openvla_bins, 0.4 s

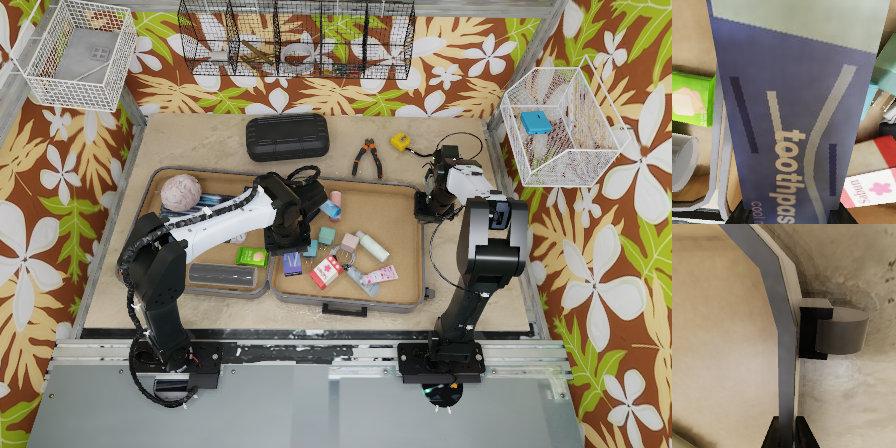R 234 -12 1041, -17 41 90, 98 16 11, 9. L -110 65 935, -1 46 89, 99 -13 8, 36. Camera 958, 2 -47 -88

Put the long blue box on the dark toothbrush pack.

128 128 128 128 128 128 13 105 95 141 129 135 139 0
